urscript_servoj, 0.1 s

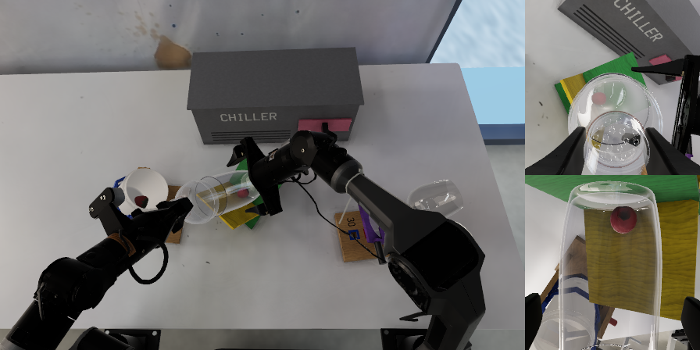R joints 37 112 -87 40 51 74, 327 55 150, 5 62 -78, -86 -37 -35, 99. L joints -23 48 -36 -13 29 -43, 239 165 238, 70 -40 -60, 17 -72 68, 41. Camera 6 -18 852, 44 4 -90, 1 -100 -4
servoj([0.6478, 1.9515, -1.5185, 0.6988, 0.8948, 1.2979]) # right
rq_move(2) # right
servoj([-0.4098, 0.8344, -0.6277, -0.2260, 0.5056, -0.7527]) # left
rq_move(151) # left

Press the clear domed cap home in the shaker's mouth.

servoj([0.6789, 2.0140, -1.5407, 0.7035, 0.8398, 1.2960]) # right
rq_move(1) # right
servoj([-0.3804, 0.8692, -0.6153, -0.3171, 0.4740, -0.6508]) # left
rq_move(178) # left
